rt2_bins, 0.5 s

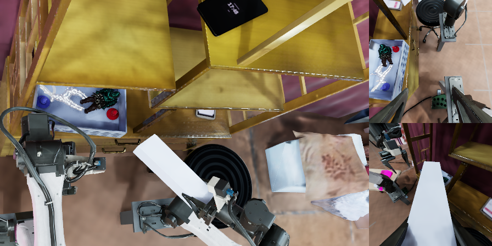R 63 -163 304, 66 59 -47, 67 -74 1, 51. L 135 123 219, -2 -60 -80, -100 4 0, 79. Camera 4 344 1217, 22 -47 -85, -11 -88 46

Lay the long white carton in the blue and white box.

0 110 142 94 106 150 194 126 93 50 167 105 131 66 35
